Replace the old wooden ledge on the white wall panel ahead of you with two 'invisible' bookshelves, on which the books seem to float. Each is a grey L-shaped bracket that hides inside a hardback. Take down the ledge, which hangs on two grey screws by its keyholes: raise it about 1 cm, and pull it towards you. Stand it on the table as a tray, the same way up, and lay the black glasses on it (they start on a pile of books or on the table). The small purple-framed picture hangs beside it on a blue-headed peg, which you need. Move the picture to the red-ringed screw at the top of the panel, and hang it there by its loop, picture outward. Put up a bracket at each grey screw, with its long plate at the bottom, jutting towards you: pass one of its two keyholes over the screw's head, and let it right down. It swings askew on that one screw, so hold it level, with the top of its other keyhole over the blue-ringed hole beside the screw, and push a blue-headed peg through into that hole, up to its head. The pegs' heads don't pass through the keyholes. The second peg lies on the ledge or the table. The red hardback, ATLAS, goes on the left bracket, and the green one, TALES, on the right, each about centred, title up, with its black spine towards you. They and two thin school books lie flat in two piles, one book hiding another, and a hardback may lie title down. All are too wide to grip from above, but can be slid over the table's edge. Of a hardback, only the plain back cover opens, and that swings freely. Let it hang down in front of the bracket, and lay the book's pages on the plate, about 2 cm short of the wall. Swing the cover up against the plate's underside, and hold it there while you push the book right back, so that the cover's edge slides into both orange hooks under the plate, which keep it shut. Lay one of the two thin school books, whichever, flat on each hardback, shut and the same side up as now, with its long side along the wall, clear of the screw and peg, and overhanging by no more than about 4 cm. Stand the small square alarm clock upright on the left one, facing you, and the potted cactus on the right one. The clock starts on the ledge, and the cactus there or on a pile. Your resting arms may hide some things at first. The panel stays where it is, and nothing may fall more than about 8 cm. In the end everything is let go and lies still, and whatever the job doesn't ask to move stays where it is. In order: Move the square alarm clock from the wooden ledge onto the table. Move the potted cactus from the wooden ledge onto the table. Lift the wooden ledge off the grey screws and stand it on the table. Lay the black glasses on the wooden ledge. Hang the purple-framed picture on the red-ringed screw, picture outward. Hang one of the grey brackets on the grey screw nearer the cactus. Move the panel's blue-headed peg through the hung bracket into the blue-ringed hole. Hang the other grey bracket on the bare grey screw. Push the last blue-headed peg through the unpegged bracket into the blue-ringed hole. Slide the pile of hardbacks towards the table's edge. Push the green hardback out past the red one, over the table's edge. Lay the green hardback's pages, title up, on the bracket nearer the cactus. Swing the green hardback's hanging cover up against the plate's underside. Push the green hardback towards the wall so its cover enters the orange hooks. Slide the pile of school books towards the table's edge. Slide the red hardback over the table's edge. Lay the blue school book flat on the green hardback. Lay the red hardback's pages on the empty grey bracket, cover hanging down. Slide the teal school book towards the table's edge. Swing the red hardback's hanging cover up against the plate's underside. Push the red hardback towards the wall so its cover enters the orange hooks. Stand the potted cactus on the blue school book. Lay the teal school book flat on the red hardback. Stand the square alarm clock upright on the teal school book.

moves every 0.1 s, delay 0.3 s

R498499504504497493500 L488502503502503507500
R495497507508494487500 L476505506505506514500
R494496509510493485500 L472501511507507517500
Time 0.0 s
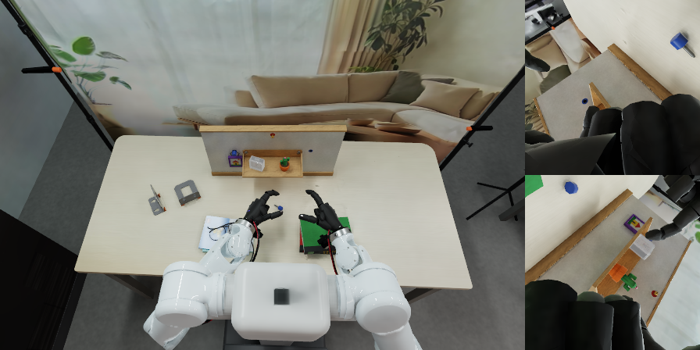C559 R536780377403505525474481405096e593754257 L511783380598508516483538591095e425759275

R494496509509494485500 L476498510507508517500
R495496510509494486500 L480493511507507516491
R494495510510493485500 L483490512507507516491
R494496509510493485500 L486486514508508516490
R494496509509493485500 L488483515508508516494
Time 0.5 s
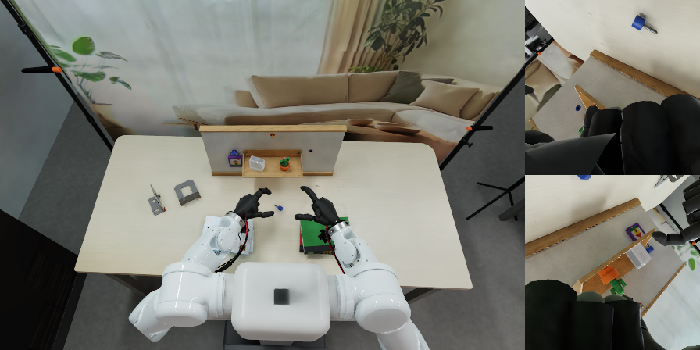C559 R533779381405527517483502402096e597755263 L499785383594535505486524596090e415754281

R494497509509493485495 L489480517508508516492
R494496509509493485495 L489478520508509516494
R494496509509494486500 L489476524508509515491
R494496509509494486500 L489476527507508515493
R495497505506496491500 L493486518504505509500
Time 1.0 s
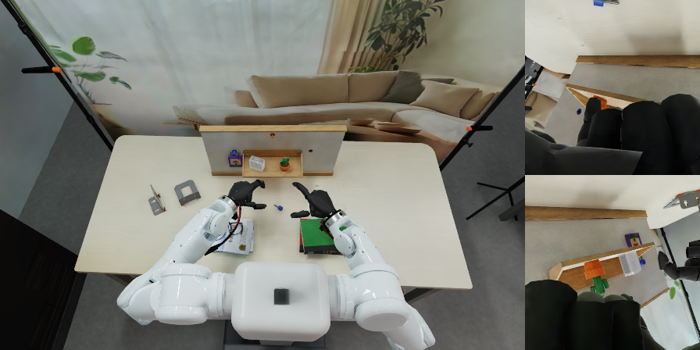C559 R530778385415551513499522402092e601754271 L492777391579561499495508600074e408748292

R496496505506496492500 L494487519504505509494
R495497507507494488500 L492487524504507513493
R496497506505495491500 L493485523504505510500
R496497506506496491494 L496486524504505510500
R496498507508495487494 L498486527504508514500
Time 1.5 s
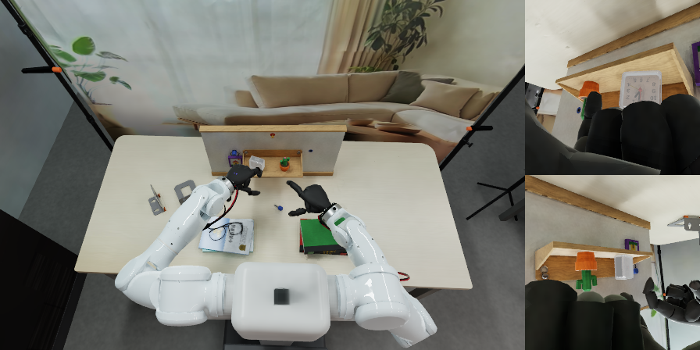C559 R528777389426566513513534407092e603754278 L487769403563577496507499600060e406743305

R496497505506496491500 L498486523503505510500
R495496506506495491500 L502487523503505510500
R494497507508494487500 L505487526503508514500
R497497506505496491500 L504487520503505509500
R496497505505496491500 L505490522502505510500
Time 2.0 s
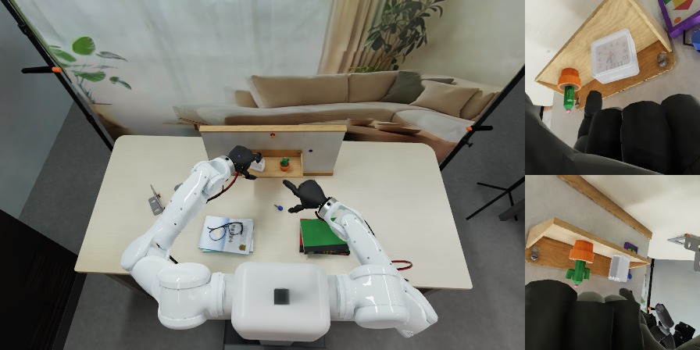C559 R526775392438577516527540413086e605753284 L486762414546588495518496598060e410738319

R495497507508494486500 L509493526502508515500
R493495508510493485494 L508504522503505510500
R494495509510493485494 L501524513501501504500
R494496509509493485500 L499524503
R494496509509493485500 L500510499
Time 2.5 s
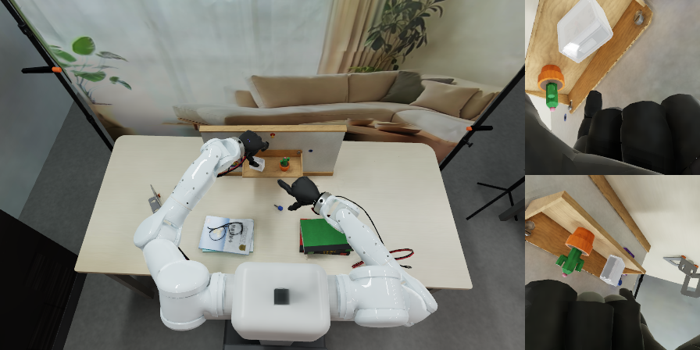C559 R524774395455587522545543422082e606751292 L490757427527596497530495595060e418733332

R494496509509494485500
R494497509510494485500
R493496509510493485495
R493497509509493485495
R494496509509493485500
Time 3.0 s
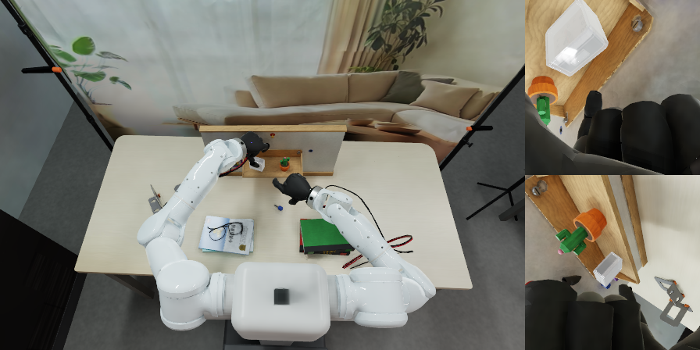C559 R521772400478591534566540436080e606749301 L490763427526596496530496595060e419733333

R493496509509493485500
R493496509509493485500
R492496509509493485500
R492496509509493486500
R492496508509493486500
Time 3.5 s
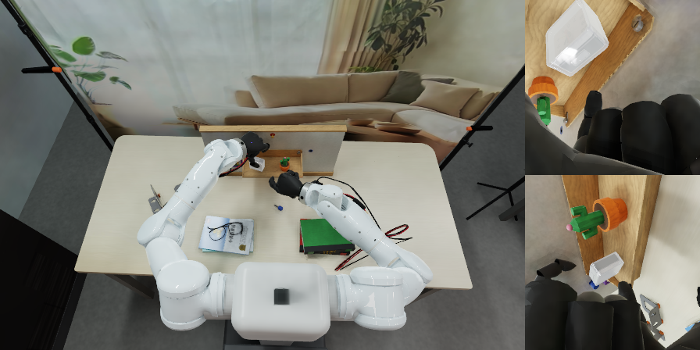C559 R518771405498588548583528451075e605746310 L490763427526596495530496595060e419733333

R493497508509494485500
R493497508509493485500
R494498511509493485500
R495499515509494485500
R498502514505496492500
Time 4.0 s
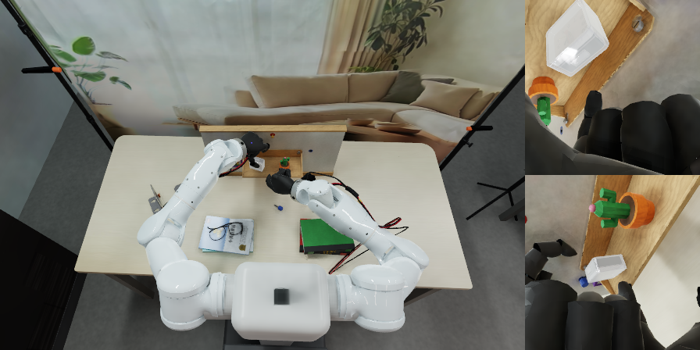C559 R515769409515576563593511466075e603742318 L490763427526596495530496595060e419733333

R501504511501498498500
R503505510
R502503508
R501503507
R502503507501500499500
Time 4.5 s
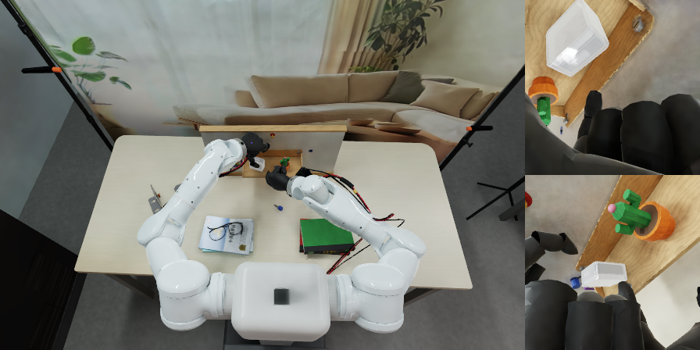C559 R515770415520569570596501472075e602739324 L490763427526596495530496595060e419733333

R502503507
R501502506
R500501503
hold
hold
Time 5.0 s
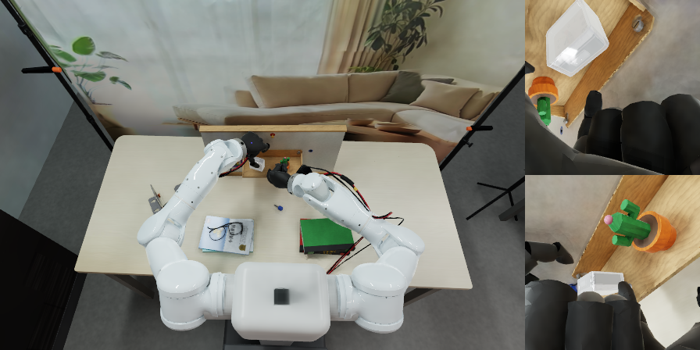C559 R516772419521568570596500472075e601739325 L490763427526596495530496595060e419733333

hold
L499509501500503500500
L498516501500505500500
L496517500499503501500
L498513500
L500510501
L500509501
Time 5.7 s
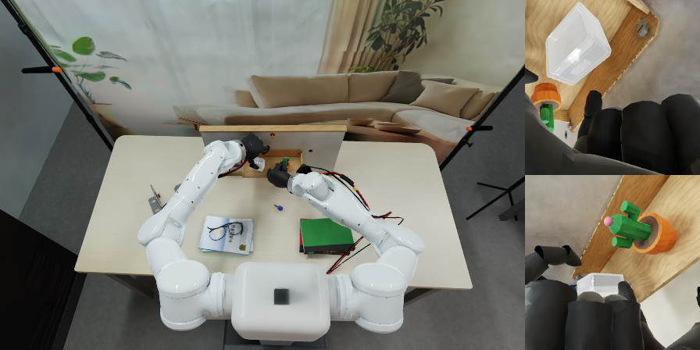C559 R516772419521568570596500472075e601738325 L489768427525597494535497594060e420733333

L499505500
L499505500
L500506501
L500508501
L500507501
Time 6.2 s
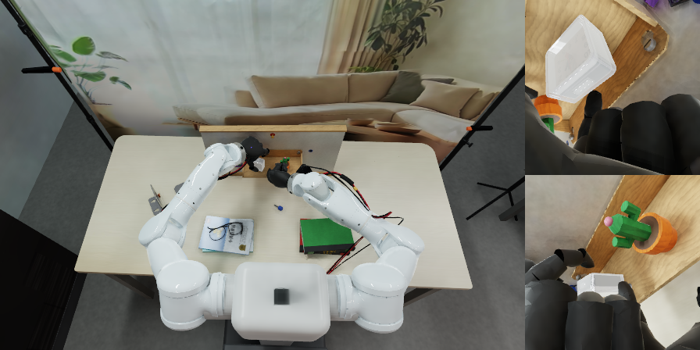C559 R516772419521568570596500472075e601738326 L489772428525597494535497594059e420734333

L499504501500501500474
L500501500500501500474
L500499500500500500492
hold
hold
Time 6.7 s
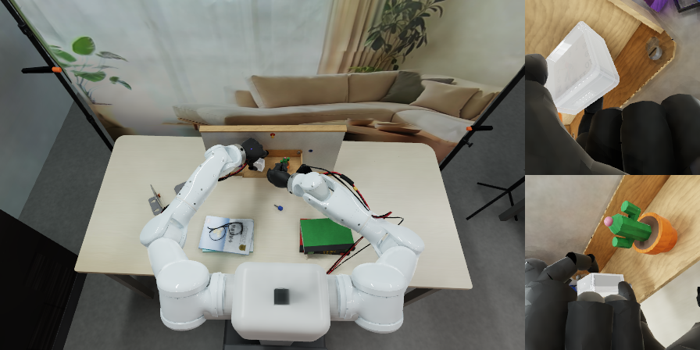C559 R516772419521568570596500472075e601738326 L489775428525597494536497593032e421735333

hold
hold
L500499501500500500478
L500499501500500500478
L500499501500500500488
L500500500500500500488
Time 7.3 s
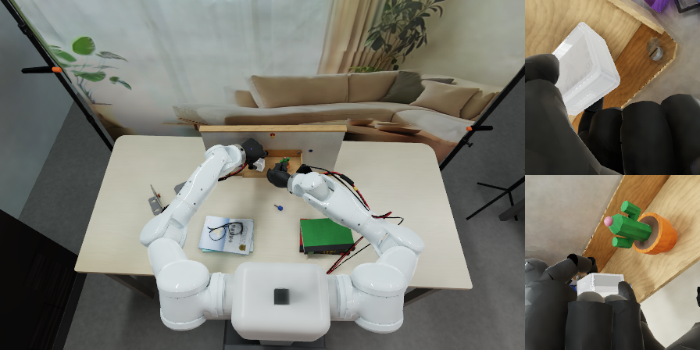C559 R516772419521568570596500472075e601738326 L489774428525597494536497593026e421735333

L499500500500500500488
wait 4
R502505507
R504509512
R505509512
R504507510
R503505509
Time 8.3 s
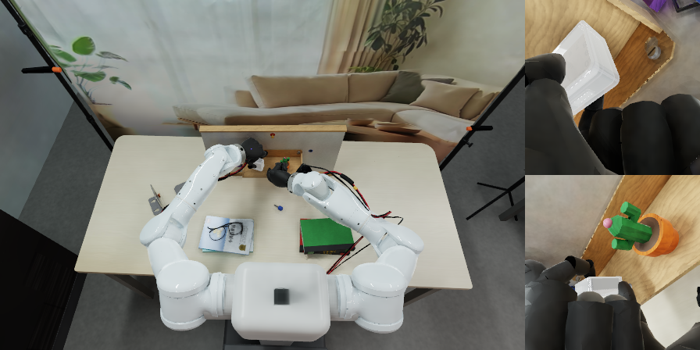C559 R516774421520568570596500472075e600738326 L489774428525597494536497593026e421735333

R503504507
R502503504
R502504504
R502504505
R503505506
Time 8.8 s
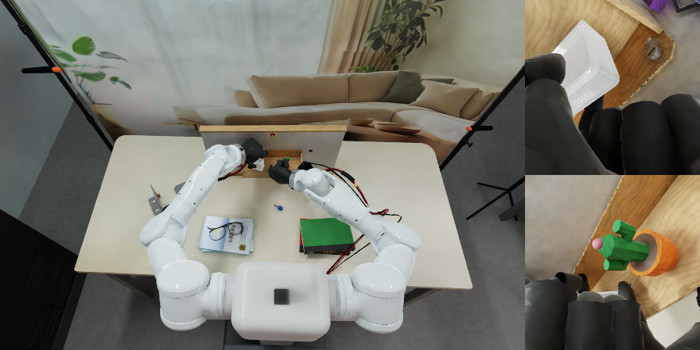C559 R518775425520568570596500472075e599738328 L489774428525597494536497593026e421735333

R503504505
R503504503500500499477
R502504501499500499477
R500501500500500500493
hold
